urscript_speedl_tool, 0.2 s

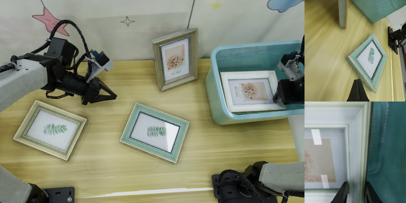R 429 623 226, -1 100 5, 100 1 7, 27. L -99 623 229, 85 52 -11, 30 -63 -72, 0. Camera 708, 4 95 32, 100 -4 0

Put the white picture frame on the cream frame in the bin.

speedl(in_tool([-0.008, 0.001, 0.048, 0.01, 0.00, -0.01]), a=5) # right
rq_move(255) # right
speedl(in_tool([-0.003, 0.000, -0.032, 0.00, -0.01, 0.00]), a=5) # left
rq_move(255) # left
